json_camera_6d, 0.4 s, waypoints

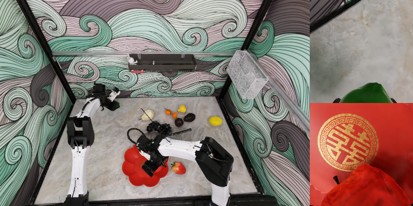R 0 341 836, -5 68 73, 66 -53 53, 92. L -273 15 1097, 34 16 93, 83 42 -38, 45. Camera 886, 2 -68 -73
{"right": {"position": [0.000, 0.341, 0.836], "rotation": [-0.749, -0.511, 0.422, 0.661, -0.530, 0.531], "gripper": 0.092}, "left": {"position": [-0.273, 0.015, 1.097], "rotation": [0.451, -0.892, -0.011, 0.825, 0.422, -0.376], "gripper": 0.045}}

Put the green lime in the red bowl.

{"right": {"position": [0.020, 0.293, 0.805], "rotation": [-0.778, -0.489, 0.394, 0.626, -0.557, 0.545], "gripper": 0.092}, "left": {"position": [-0.257, 0.007, 1.052], "rotation": [0.457, -0.890, -0.002, 0.827, 0.426, -0.367], "gripper": 0.000}}
